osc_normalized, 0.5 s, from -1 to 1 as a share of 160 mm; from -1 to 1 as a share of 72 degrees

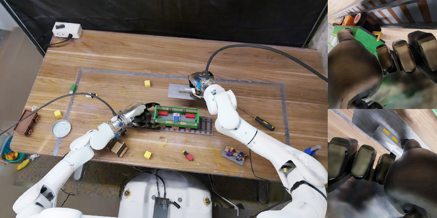R 604 -67 157, 8 34 -94, -100 -1 -9, 19, tips 37 -143 241, 38 -171 241, 32 -137 144, 51 -142 133, 63 -144 118. L 504 72 61, -1 -83 -56, 100 -1 1, 64, tips -48 130 237, -50 207 237, -17 148 143, 1 156 132, 19 161 122. Camera 32 1 1135, 43 4 -90, 9 -100 0

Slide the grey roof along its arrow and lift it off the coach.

[0.117, -0.033, -0.635, 0.000, 0.000, 0.001, 0.99, 0.000, 0.000, 0.000, 0.000, 0.000, 0.000, 0.000, 0.000, 0.000, 0.000, 0.000, 0.000, 0.000, 0.000, 0.000, 0.000, 0.000, 0.000, 0.000, 0.000, 0.000, -0.17, 0.000, 0.000, 0.000, 0.000, 0.000, 0.000, 0.000, 0.000, 0.000, 0.000, 0.000, 0.000, 0.000, 0.000, 0.000]
